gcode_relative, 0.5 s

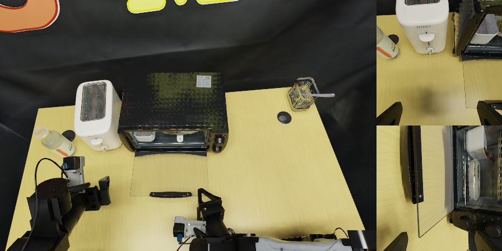R 167 0 100, 81 28 -51, 55 -8 83, 79. L 236 309 200, 70 -3 -71, -4 -100 1, 92. Camera 75 38 835, 44 -3 -90, -9 -100 -1

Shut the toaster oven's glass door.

T1 G91 G1 X4.8 Y0.1 Z-19.3 A0.2 B-0.3 C-0.2 S80.3
T2 G91 G1 X0.0 Y0.0 Z0.0 A0.0 B0.0 C0.0 S92.2
